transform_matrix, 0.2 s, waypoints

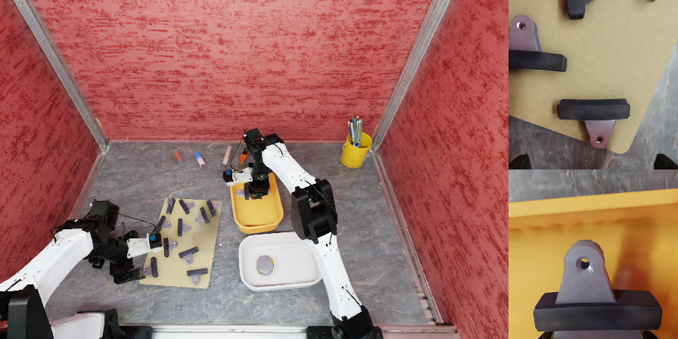R 454 -64 64, 5 19 -98, 99 8 7, 50. L 192 265 68, 9 -29 -95, -96 -29 0, 79. Camera -128 -62 888, 63 0 -77, 0 -100 0
right matrix: -0.088 0.995 0.051 0.454 0.980 0.077 0.186 -0.064 0.181 0.066 -0.981 0.064; gripper: 0.050
left matrix: 0.277 -0.957 0.089 0.192 -0.910 -0.291 -0.294 0.265 0.307 0.000 -0.952 0.068; gripper: 0.079

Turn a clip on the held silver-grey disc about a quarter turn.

right matrix: -0.095 0.995 0.044 0.455 0.979 0.085 0.183 -0.063 0.179 0.060 -0.982 0.089; gripper: 0.040
left matrix: 0.282 -0.955 0.089 0.194 -0.909 -0.296 -0.294 0.249 0.307 0.002 -0.952 0.080
